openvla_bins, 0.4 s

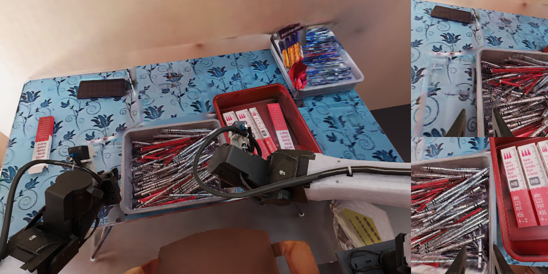R 59 72 639, -24 -10 97, 97 -5 23, 29. L -241 90 618, 1 -42 91, 98 -18 -10, 29. Camera 709, 0 -52 -86

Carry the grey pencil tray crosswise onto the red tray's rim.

118 135 136 128 127 128 79 133 132 139 130 129 127 77
